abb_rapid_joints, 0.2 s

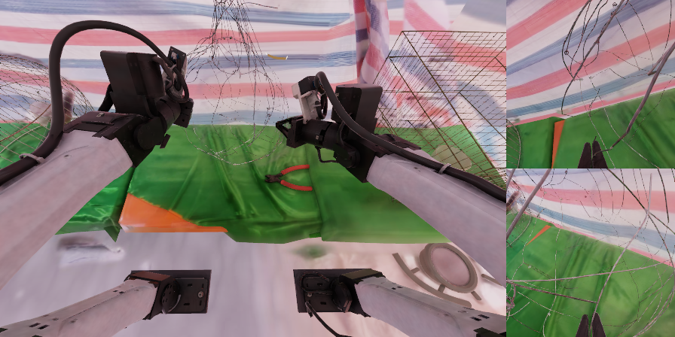R joints 10 81 56 -4 -30 3, 397 -70 224, 66 63 -41, 57 -78 -28, 2. L joints -9 81 66 -11 -15 21, 445 209 269, 90 13 -42, -7 -91 -42, 0. Camera 64 10 549, 51 -1 -86, -1 -100 1
T_ROB_R: MoveAbsJ [10.0,81.2,56.3,-4.0,-29.7,2.8], vmax, fine, tool0;
T_ROB_R: g_MoveTo 1.8;
T_ROB_L: MoveAbsJ [-8.6,80.8,65.6,-10.8,-14.6,20.6], vmax, fine, tool0;
T_ROB_L: g_MoveTo 0.1;

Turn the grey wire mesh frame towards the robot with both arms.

T_ROB_R: MoveAbsJ [17.5,75.2,49.3,-2.6,-18.8,10.2], vmax, fine, tool0;
T_ROB_R: g_MoveTo 0.0;
T_ROB_L: MoveAbsJ [-3.7,79.0,62.2,-10.1,-4.8,24.8], vmax, fine, tool0;
T_ROB_L: g_MoveTo 0.0;
